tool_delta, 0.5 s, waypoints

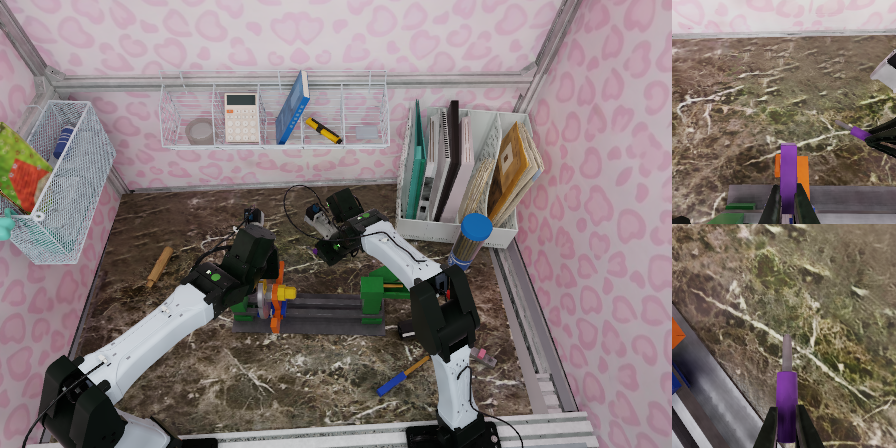R -35 877 520, -46 86 21, 68 19 71, 13. L -167 767 461, 4 67 74, 100 -3 -3, 9. Camera 979, 0 82 57, 100 0 0

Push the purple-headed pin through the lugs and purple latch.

R514461477533511457487 L500500500500500500491
